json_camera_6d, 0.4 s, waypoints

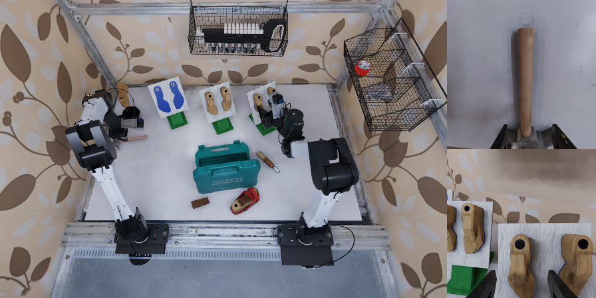R 169 -180 963, -47 -71 52, 88 -43 20, 52. L -449 -59 1062, 6 47 88, 19 86 -47, 42. Camera 947, -2 -47 -88
{"right": {"position": [0.169, -0.180, 0.963], "rotation": [-0.084, -0.555, -0.827, 0.878, -0.433, 0.201], "gripper": 0.052}, "left": {"position": [-0.449, -0.059, 1.062], "rotation": [0.980, -0.198, 0.037, 0.192, 0.863, -0.468], "gripper": 0.042}}

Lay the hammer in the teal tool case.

{"right": {"position": [0.170, -0.180, 0.963], "rotation": [-0.084, -0.556, -0.827, 0.879, -0.432, 0.201], "gripper": 0.053}, "left": {"position": [-0.461, -0.059, 1.061], "rotation": [0.982, -0.177, 0.064, 0.186, 0.869, -0.458], "gripper": 0.042}}
